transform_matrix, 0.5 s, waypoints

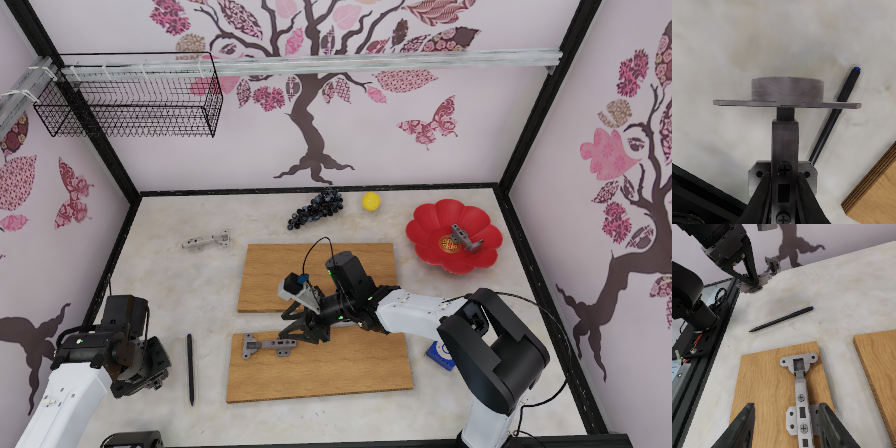R 245 58 125, -9 90 -42, 97 -2 -25, 44. L 165 327 99, 22 12 -97, 56 -83 3, 16. Camera -115 -47 891, 63 -1 -77, -2 -100 -1
right matrix: 0.229 0.969 -0.090 0.245 0.430 -0.018 0.902 0.058 0.873 -0.245 -0.421 0.125; gripper: 0.044
left matrix: 0.796 0.564 0.219 0.165 0.553 -0.825 0.117 0.327 0.247 0.028 -0.969 0.099; gripper: 0.016

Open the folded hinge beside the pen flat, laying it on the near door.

right matrix: 0.258 0.965 -0.047 0.263 0.264 -0.023 0.964 0.067 0.929 -0.261 -0.261 0.147
left matrix: 0.916 0.377 0.133 0.183 0.377 -0.926 0.032 0.247 0.136 0.021 -0.991 0.129; gripper: 0.000
